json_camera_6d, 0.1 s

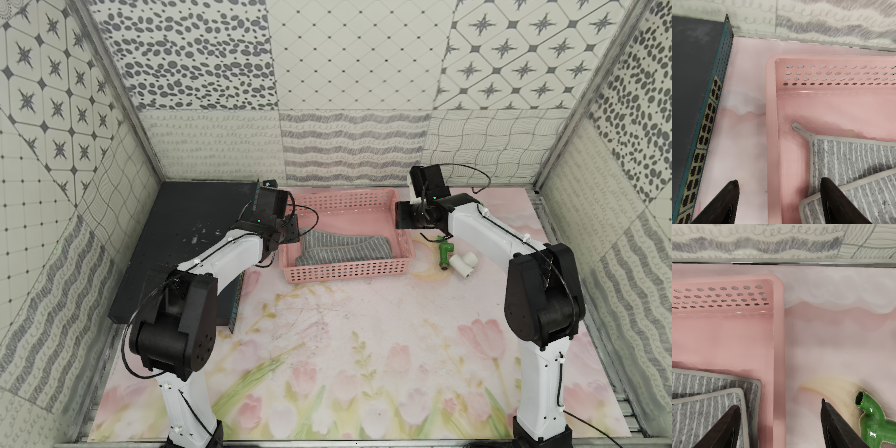R 188 -20 1009, -13 2 99, 99 -3 13, 56. L -140 8 982, 2 -9 100, 99 -11 -2, 57. Camera 886, 1 -63 -78
{"right": {"position": [0.188, -0.020, 1.009], "rotation": [-0.029, -0.999, 0.021, 0.991, -0.026, 0.129], "gripper": 0.056}, "left": {"position": [-0.140, 0.008, 0.982], "rotation": [-0.109, -0.990, -0.087, 0.994, -0.107, -0.025], "gripper": 0.057}}

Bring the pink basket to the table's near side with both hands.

{"right": {"position": [0.184, -0.017, 1.013], "rotation": [-0.023, -0.999, 0.048, 0.992, -0.017, 0.126], "gripper": 0.056}, "left": {"position": [-0.140, 0.006, 0.985], "rotation": [-0.116, -0.991, -0.072, 0.993, -0.116, -0.005], "gripper": 0.056}}
